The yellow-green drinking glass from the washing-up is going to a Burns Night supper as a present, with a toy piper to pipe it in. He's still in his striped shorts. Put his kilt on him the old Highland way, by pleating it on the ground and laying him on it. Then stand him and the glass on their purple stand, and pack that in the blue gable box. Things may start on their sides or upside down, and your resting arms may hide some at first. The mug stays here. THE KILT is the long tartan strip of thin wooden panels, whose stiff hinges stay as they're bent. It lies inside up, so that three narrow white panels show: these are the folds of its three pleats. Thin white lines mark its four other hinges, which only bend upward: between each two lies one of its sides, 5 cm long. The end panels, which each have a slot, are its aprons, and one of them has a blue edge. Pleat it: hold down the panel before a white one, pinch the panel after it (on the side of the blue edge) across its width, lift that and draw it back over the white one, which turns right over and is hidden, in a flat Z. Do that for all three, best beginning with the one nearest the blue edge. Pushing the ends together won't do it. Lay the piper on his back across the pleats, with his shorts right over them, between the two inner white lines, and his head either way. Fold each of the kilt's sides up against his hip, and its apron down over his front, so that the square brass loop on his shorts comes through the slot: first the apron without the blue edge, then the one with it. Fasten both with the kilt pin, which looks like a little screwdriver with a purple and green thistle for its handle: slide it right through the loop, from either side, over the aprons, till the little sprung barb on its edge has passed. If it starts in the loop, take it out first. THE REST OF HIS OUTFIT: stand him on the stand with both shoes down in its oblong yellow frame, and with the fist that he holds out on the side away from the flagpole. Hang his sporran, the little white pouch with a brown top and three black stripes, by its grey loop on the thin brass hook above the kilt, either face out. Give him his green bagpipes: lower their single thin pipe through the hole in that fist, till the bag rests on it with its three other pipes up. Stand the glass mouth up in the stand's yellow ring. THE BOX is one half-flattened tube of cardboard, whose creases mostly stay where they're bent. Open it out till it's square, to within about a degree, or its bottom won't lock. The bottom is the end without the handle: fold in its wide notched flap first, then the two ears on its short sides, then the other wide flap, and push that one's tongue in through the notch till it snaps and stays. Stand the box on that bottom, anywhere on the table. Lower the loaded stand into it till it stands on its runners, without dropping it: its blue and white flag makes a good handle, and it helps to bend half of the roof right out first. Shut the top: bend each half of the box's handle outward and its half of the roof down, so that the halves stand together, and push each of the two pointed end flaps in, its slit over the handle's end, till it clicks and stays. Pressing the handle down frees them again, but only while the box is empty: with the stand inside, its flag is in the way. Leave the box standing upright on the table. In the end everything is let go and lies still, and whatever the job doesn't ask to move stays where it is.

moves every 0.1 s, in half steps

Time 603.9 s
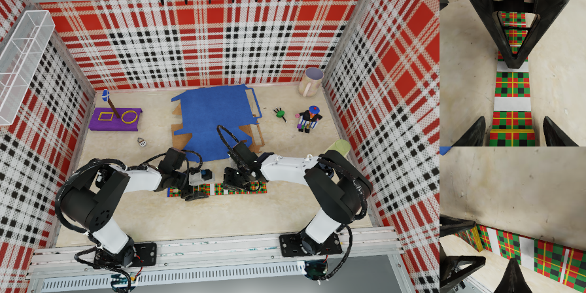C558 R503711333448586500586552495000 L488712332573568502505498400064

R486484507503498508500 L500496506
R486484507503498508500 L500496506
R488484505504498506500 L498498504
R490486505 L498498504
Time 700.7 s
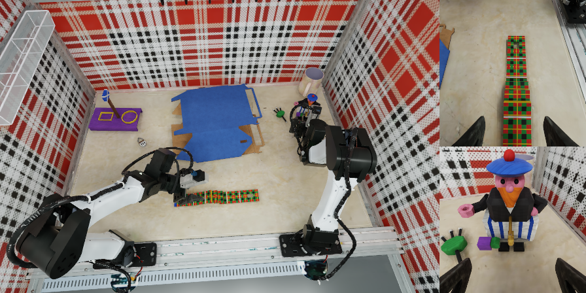C558 R593701407520533592598499479094 L484695325578563506508500400065

R501466508512502499500 L420466493502504506500
R501464508512502499500 L418462491502506506500
R501466508512502499500 L419462487502508506500
R503466508512502499500 L419464485502508504500
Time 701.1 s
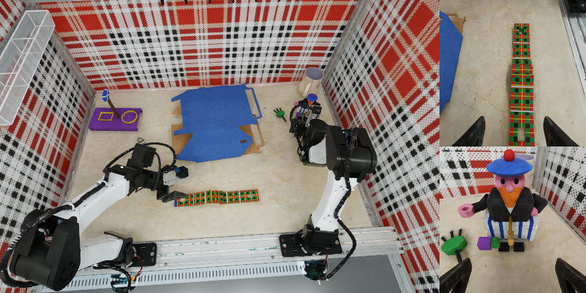C558 R593701407520533592598499479094 L470692327575566508510501401065

R503464508512502499500 L425468479502508504500
R503466508512502499500 L437472476500508504500
R501464508512502499500 L449472477498508502500
R501464508512502499500 L459472479498508500500
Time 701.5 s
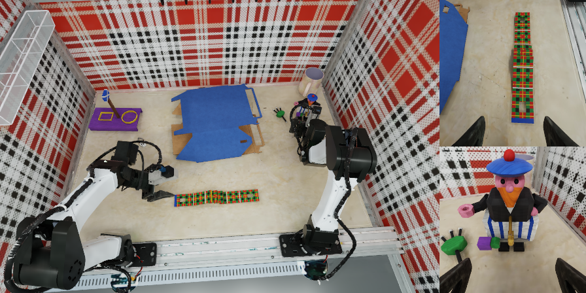C558 R593701407520533592598499479094 L460690326573568509510503401065

R501464510512502499500 L467474482498508500500
R503464508512502499500 L473480482498506500500
R503464508512502499500 L483484485496506498500
R503464508512502499500 L491484487
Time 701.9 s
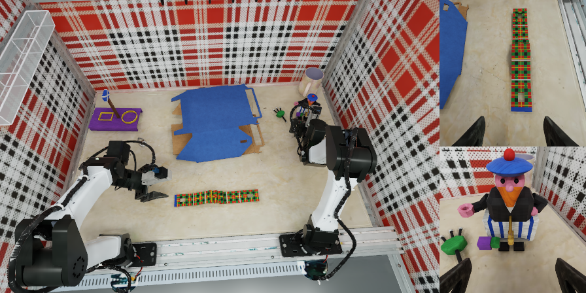C558 R593701407520533592598499479094 L455689325572569508507503400065

R501464510512502499500 L497484492
R501464510512502499500 L497488490496502498500
R501464510512502499500 L495492488494500502500
R503464508512502499500 L495498486494500504500
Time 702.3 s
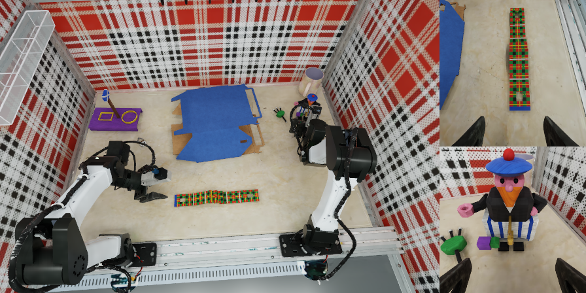C558 R593701407521533592598499478094 L455689324572569506506503400065

R503464508512502499500 L493502484492500505500
R503466508512500499500 L491504481492500505500
R503466508512500499500 L491504483492500505500
R501466510512500499500 L491504483492500505500
R499466510512500499500 L491504483492500505500
R499466510512500499500 L491504483492500505500
R499466510512500499500 L493504484492500505500
R501466510512500499500 L493504484492500505500
R501466508512500499500 L493504484492500505500
R501466508512500499500 L491502485492500505500
R501466508512500499500 L491502485492500503500
R500468508512500499500 L493502486492500503500
R500468508510500499500 L493502486492500503500
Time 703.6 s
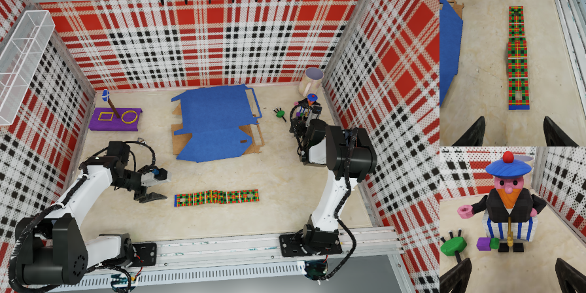C558 R593701407521533592598499478094 L455689324572570506505503400065

R500470508510500499500 L493502486492500503500
R501470508510500499500 L493502486492500503500
R501470508510500499500 L493502486492500503500
R501470508510500499500 L493502486492500503500
R501470508510500499500 L493502486492500503500
R501470508510500499500 L493502486492500503500
R501470508510500499500 L493502486492500503500
R500474506508500500500 L495502488494498504500
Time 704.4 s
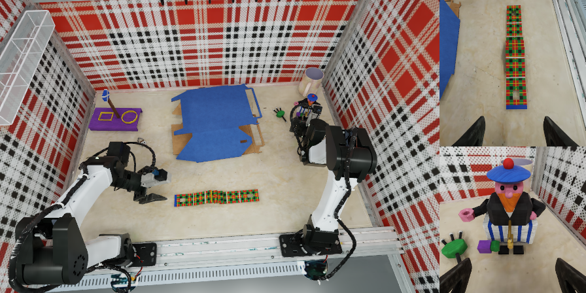C558 R593700408521531593598499478094 L455689322571570504505501400065

R500478506506500500500 L495500492496498504500
R500484504 L496498498
R500486504 L496498498
R500488504
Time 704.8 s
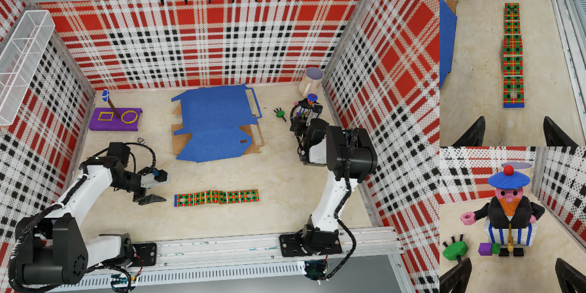C558 R593699408521530593598499478094 L455690322571571503505500400065

R500488504
R500488504 L498496502
R500488504 L498496502
R500488504 L498496502
R502488504 L498496502
R502488504 L498496502
R500490504 L498496502
R500490504 L500496502
R500492504
R500492504
R500492504
R500490504
R502492504
R500492504
R500492504
R500492504
R501500522500502500500
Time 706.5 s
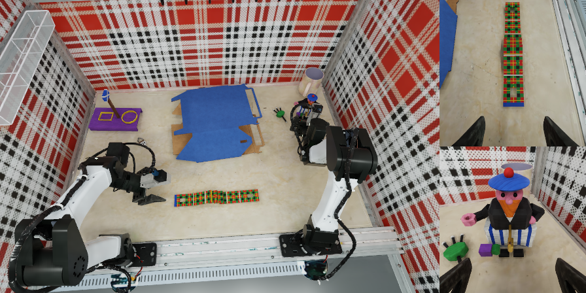C558 R593698408521529593598499478094 L454690322570571503505500400065

R500508540498504500500
R503516548
R503544542490502499500
R504572530482500503500
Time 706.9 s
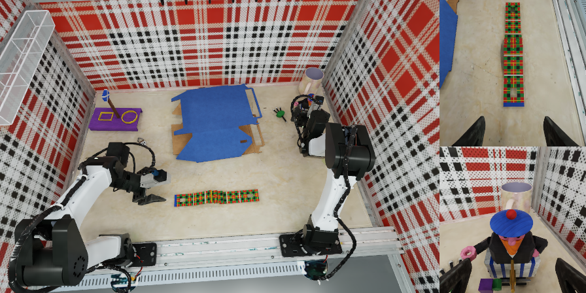C558 R594693417523523595597500477094 L454690322570571504505500400065

R506574526482496503500
R505562516484496503500
R501556516486496503500
R503556516486496503500
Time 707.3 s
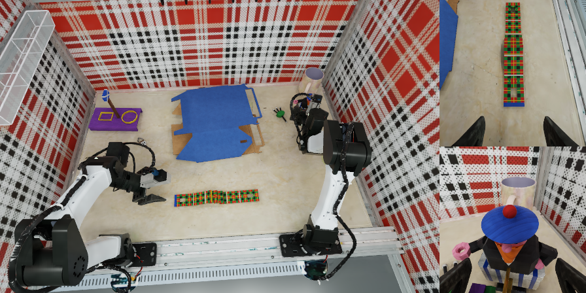C558 R595696421522524595597500478094 L454689322570571504505500400065

R505556516486498503500
R505558512486498503500
R503558510486498503500
R503556510486498503500
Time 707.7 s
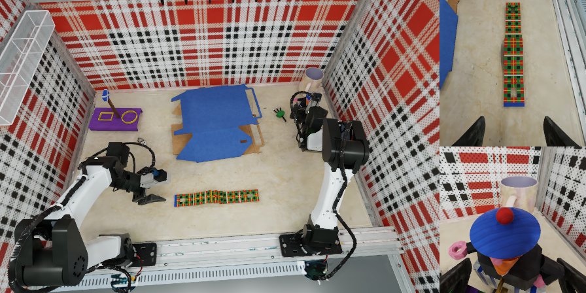C558 R595697424522524594597500478094 L454689322570571504505500400065

R502554504486498503500
R502550500486498503500
R502542494490500501500
R503536490492500501500
R503538490492500501500
R503538490492500501500
R503538490492500501500
R503538490492500501500
R503538490492500501500
R503538490492500501500
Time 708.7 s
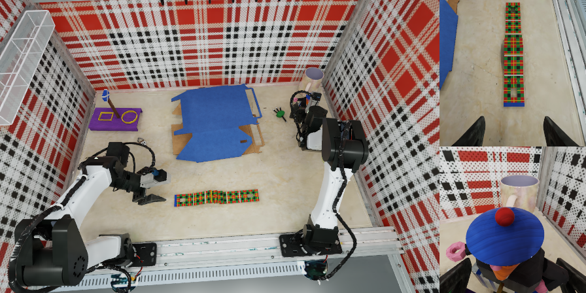C558 R595698424522525594597500478094 L454689322570571504505500400065

R503536490492500501500
R500532492492500501500
R498520496
R498518496
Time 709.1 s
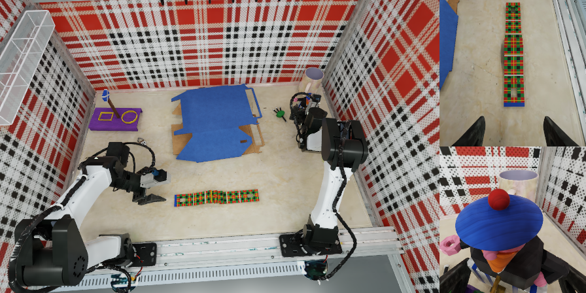C558 R596700424522526594597500477094 L454689322570571504505500400065

R498518496
R498518496
R498518496
R498518496
R498516496
R498516496
R498516496
R498516496
R498516496
R498516496
R498516496
R498514496
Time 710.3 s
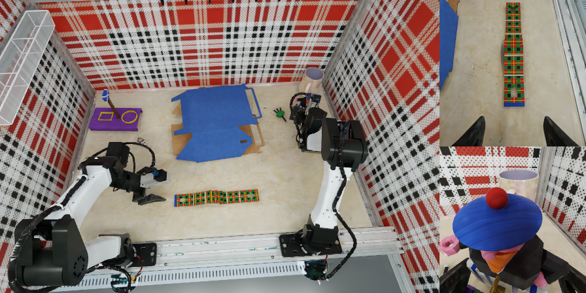C558 R596700424522526594597500477094 L454689322570571504505500400065

R498514496
R498514496
R500512496
R500512498
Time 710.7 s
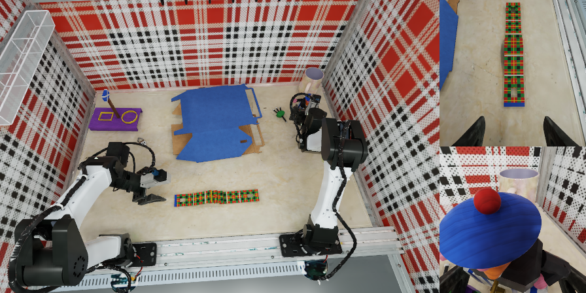C558 R595700424521526594598501478094 L454689322570571504505500400065

R500510498
R500510498
R500510498
R502510498
R502510498
R502510498
R502510498
R502510498
R502508498
R502508498
R500514500494500498500
R498520502492502496500
R498520502492502496500
R500518502492502496500
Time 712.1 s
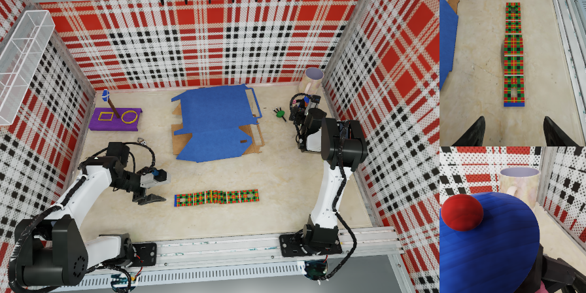C558 R595701424521526594598501478094 L454689322570571504505500400065

R502516500492502496500
R502516500492502496500
R502516498492502496500
R504510496494502498500
R506504494496502500500
R504504496
R502504496
R502506496
R502506496
R502504496
R502504496
R502504496
R502504496
R502504496
R502506496
R502506496
R502504496
R502506496
R502502496
R502496496
R502496496496500500495
R502496496496500500495
R502498496496500498494
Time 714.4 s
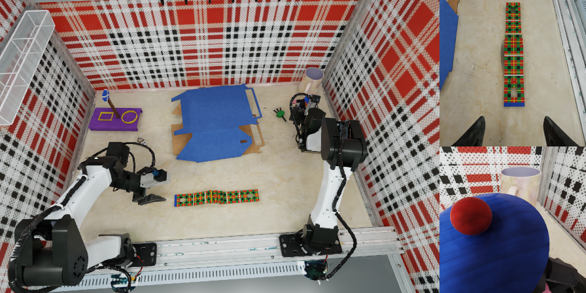C558 R595701424520527594598501479089 L454689322570571504505500400065

R504498496496502498494
R504498496496502498494
R504498496496502498494
R504498496498502498494
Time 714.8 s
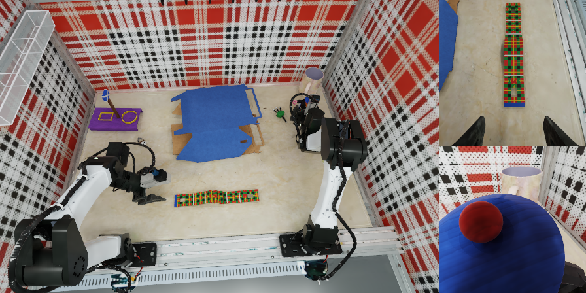C558 R595701424520527594598501479081 L454689322570571504505500400065

R506496496498502498494
R506496496498502498494
R504496496498502498495
R504496496498502498495
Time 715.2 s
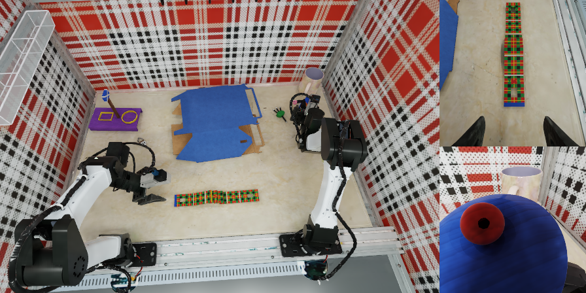C558 R595701424520527594598501479080 L454689322570571504505500400065

R506496496498502498507
R506496496
R504496496
R504496496
R506496496
R504496496
R504496496
R504496496
R506496496
R506496496
R504496496
R504496496
R506498496
R504498496498502498490
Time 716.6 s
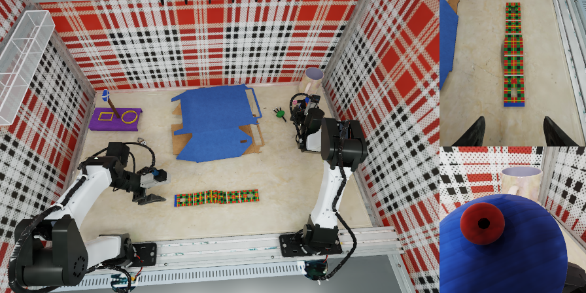C558 R595701424520527594598501479080 L454689322570571504505500400065

R504496496
R504496496
R504496496
R504496496
R506496496
R506498496
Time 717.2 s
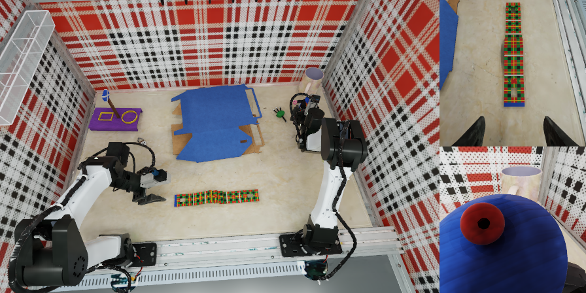C558 R595701424520527594598501479080 L454689322570571504505500400065

R504498496
R504496496
R504498496
R504498496
R504498498
R504498498
R504498498
R504498498
R504496498
R504498498
R504498498
R504498498
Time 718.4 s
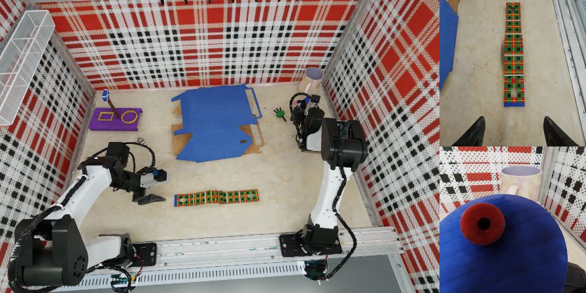C558 R595701424520528594598500479080 L454689322570571504505500400065

R504498498
R508452497508504499490
R510408497518506497490
R502394494518504497490
R490382499524500499490
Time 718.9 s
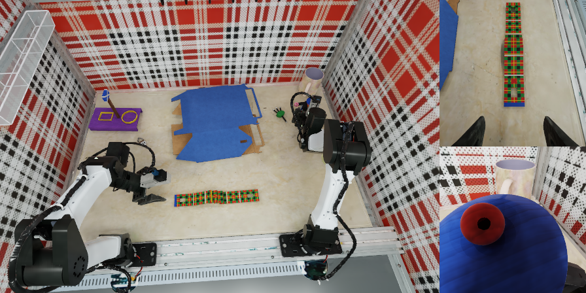C558 R596701419524534591597497476080 L454689322570571504505500400065

R466374498520488507490
R446366495515478517490
R429364490511472523490
R438372504519476521490
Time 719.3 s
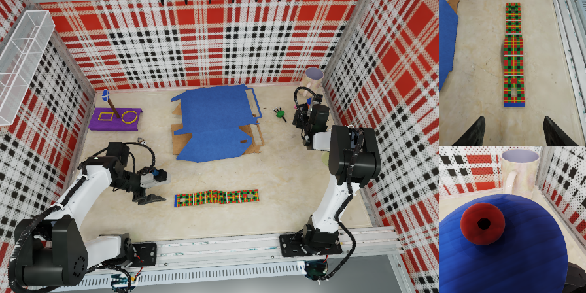C558 R593696413518546587598498481080 L454689322570571504505500400065

R428390500512474525490
R420400497506470528490
R408392492502468532490
R402382490502466532490
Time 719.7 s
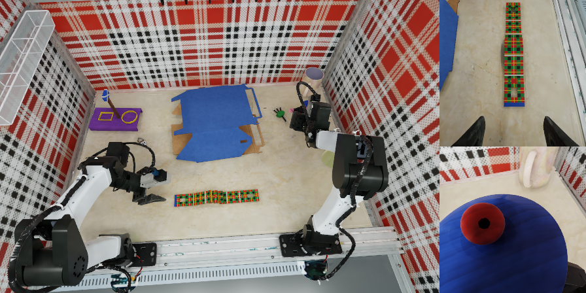C558 R585695405504560580599506490080 L454689322570571504505500400065

R423380511514474527490
R423386509512474527490
R422398499509482521490
R413402487503488514490
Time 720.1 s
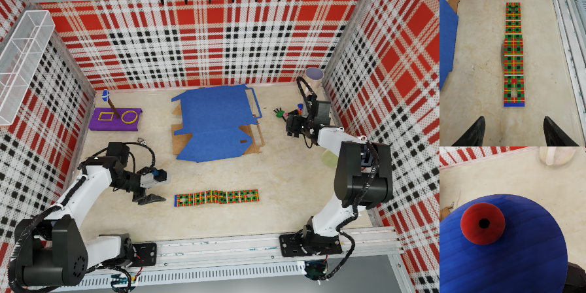C558 R576694396493572570599513497080 L454689322570571504505500400065

R420398497509492511490
R424402501509494511490
R430410502507496512490
R428416500505498512490
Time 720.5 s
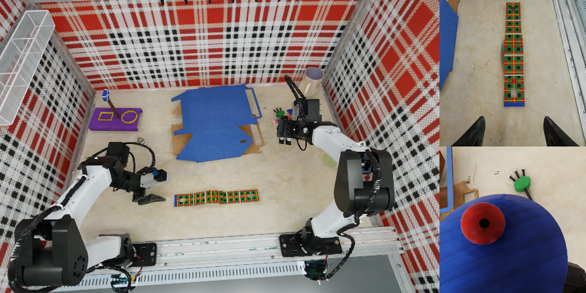C558 R566693387489581558599513500080 L454689322570571504505500400065

R420418495505498514490
R414420493505496516490
R416422495505498516490
R416430495503498516490
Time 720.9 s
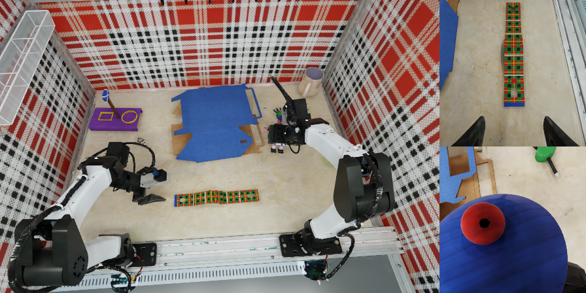C558 R556693378487588545599513502080 L454689322570571504505500400065

R414436493499498518490
R410444490497500518490
R409446488497500520490
R405450486495498522490
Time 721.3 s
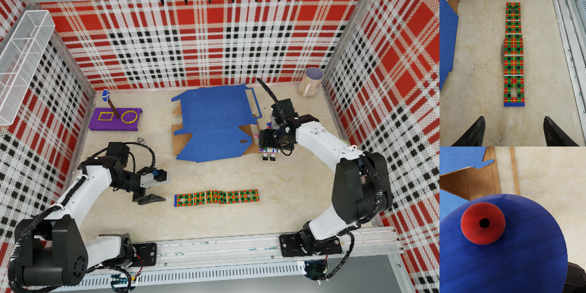C558 R546692369486594532599514504080 L454689322570571504505500400065

R403456484493498524490
R418456499497500524490
R414462497495500524490
R408468490491500523490
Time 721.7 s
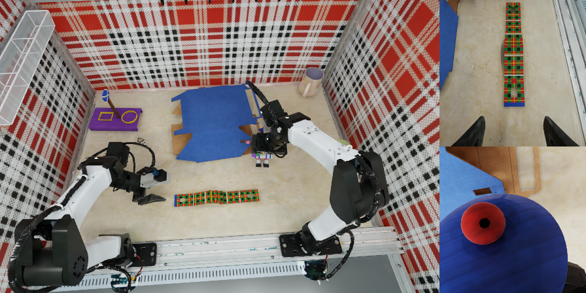C558 R539692361484596521599515504080 L454689322570571504505500400065

R395470481486498525490
R406468490492500526490
R409470488488502525490
R407472482487502523490
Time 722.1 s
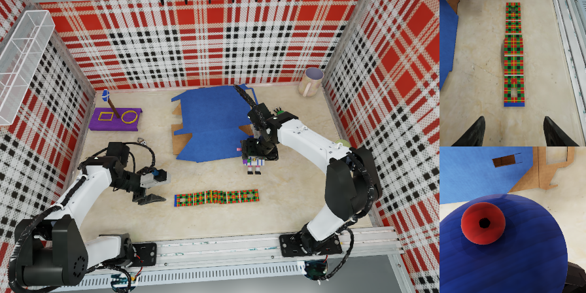C558 R530692354482598509598517505080 L454689322570571504505500400065

R397474476483500523490
R390480465479498521490
R390484459475500518490
R400486464477502517490
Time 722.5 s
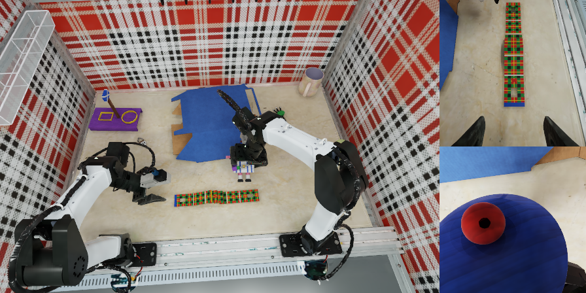C558 R520694346483598495598517506080 L454689322570571504505500400065

R402490460473504508490
R403494456470506502490
R410492466474506502490
R413498456472506500490
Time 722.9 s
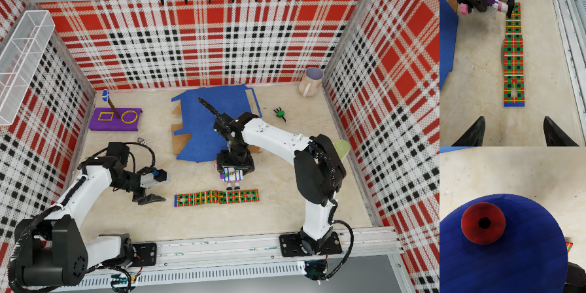C558 R510696339489598481599512506080 L454689322570571504505500400065

R417500449468508496490
R425498455472508498490
R425500453472508498490
R433496454472508498490
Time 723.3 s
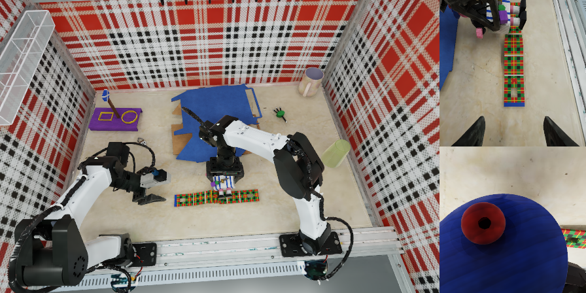C558 R503699332498595468600505506080 L454689322570571504505500400065

R434494458474508498490
R438494460476508501490
R452492465480508503490
R461486476486510505490
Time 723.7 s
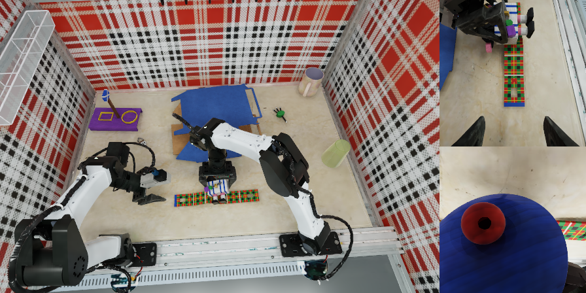C558 R498701328503592460600500506080 L454689322570571504505500400065

R467484484490510507490
R475484486490508505490
R481486487490506503490
R485488485490506501490
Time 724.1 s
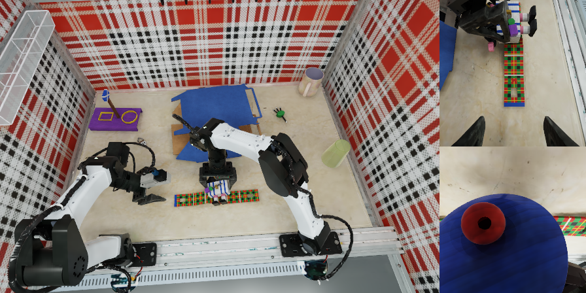C558 R499701327504591458600498506080 L454689322570571504505500400065

R489490485490506501490
R489490485490506501490
R493492486490504499490
R491494483490504499490
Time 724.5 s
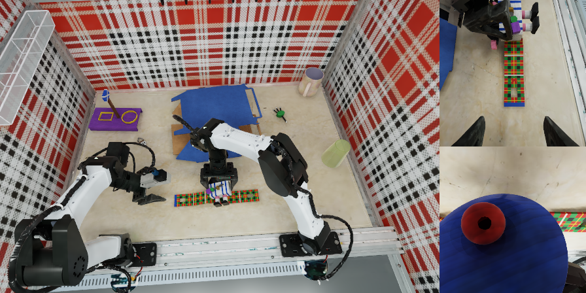C558 R500700326506590457600496506080 L454689322570571504505500400065

R489494485492504501490
R487494489492504501490
R485496489494504504490
R485496491494504504490
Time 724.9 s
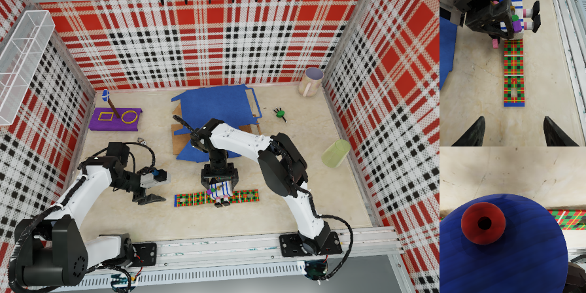C558 R501700326507589456600495506080 L454689322570571504505500400065

R483496491494504504490
R483496491494504504490
R483494491494504504490
R483494491494504504490
R483494491494506504490
R482494493496506504490
R480494493496506504490
R480494493496506504490
R480494493496506504490
R466500492493508518490
R450504493492510532490
R450506493492510538490
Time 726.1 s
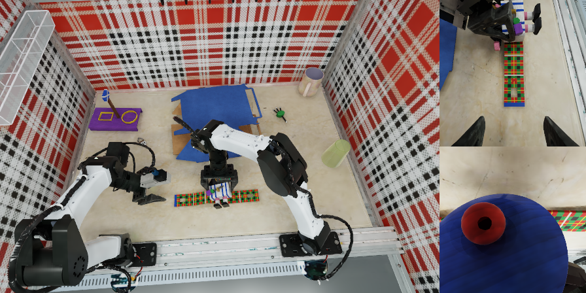C558 R500702324504588453600498505080 L454689322570571504505500400065

R454500497495510542490
R458486503499508544490
R456476505503508548490
R451470507505506550490
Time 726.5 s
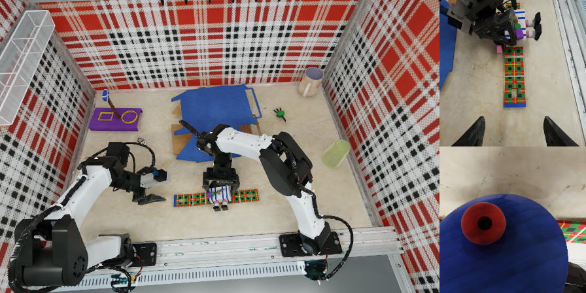C558 R500706323494587451600508501080 L454689322570571504505500400065

R451472507503506550490
R453476507503506544490
R455480507504504538490
R457488507502502532490
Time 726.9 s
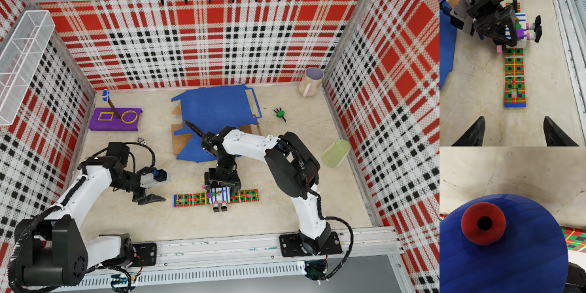C558 R499707323484586451598519500080 L454689322570571504505500400065

R459490507502502528490
R461492508501502524490
R466490506501504520490
R466486506501504520490
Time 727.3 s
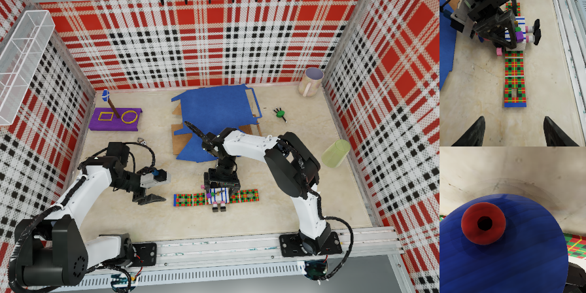C558 R498708323482586452598521500080 L454689322570571504506500400065

R474482504501502516490
R480480503501502514490
R486478503503502512490
R490476501503500510490
R492474501505502508490
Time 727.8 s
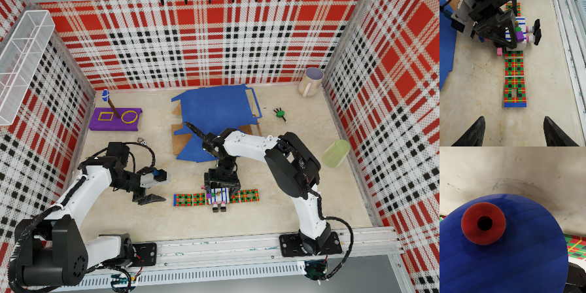C558 R498708323482586452598521500080 L454689322570571504505500400065

R490474503503502508490
R490476503503502508490
R486476503503502510490
R486476503503502510490
R486476503503502510490
R484476503503502510490
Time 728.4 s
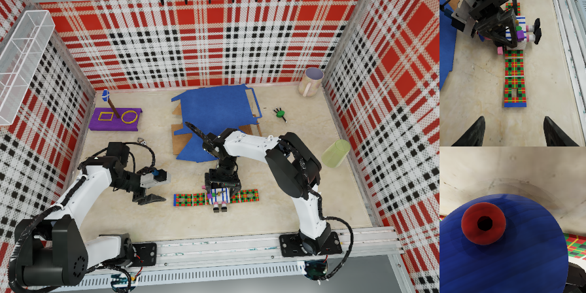C558 R499708323482586452598520501080 L454689322570571504506500400065

R486476503503502510490
R484476503503502510490
R484480503501502510490
R486482503501502510490
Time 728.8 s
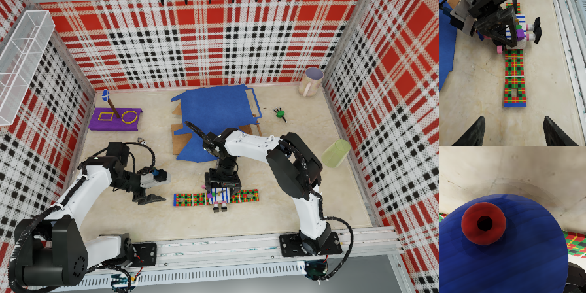C558 R499708323482586453598521501080 L454689322570571504505500400065

R486482503501502510490
R484482503501502510490
R484480503501502510490
R484480503501502510490
R484480503501502510490
R484480503501502510490
R484480503501502510490
R484482503501502510490
R486486503500502508490
R488492501500502506490
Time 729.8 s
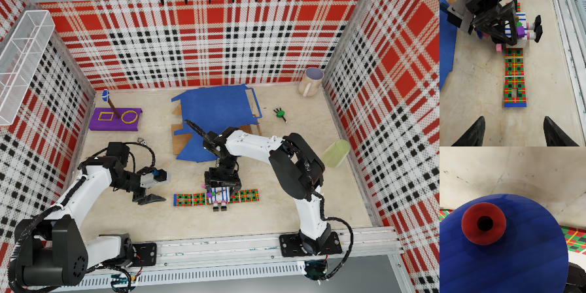C558 R499706323481587454597523501080 L454689322570571504505500400065

R488496501
R488496503
R488496501
R488496501
R488496501
R488496501
R488496503
R490496503
R490496503
